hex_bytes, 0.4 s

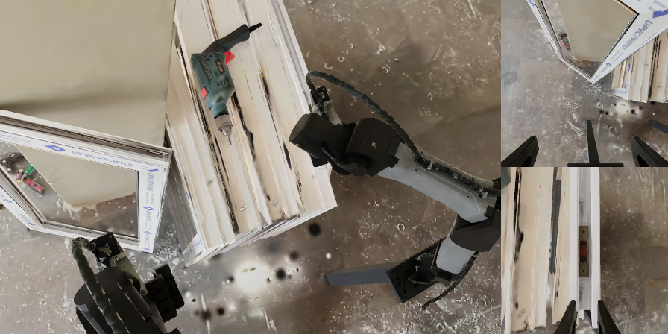R 345 816 331, 15 82 55, 89 -35 28, 21. L -37 698 14, -21 88 42, 89 0 45, 88. Camera 1622, 21 94 29, 98 -22 0

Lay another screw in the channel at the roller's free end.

74B8006D0804858803C438008008008008008000E7
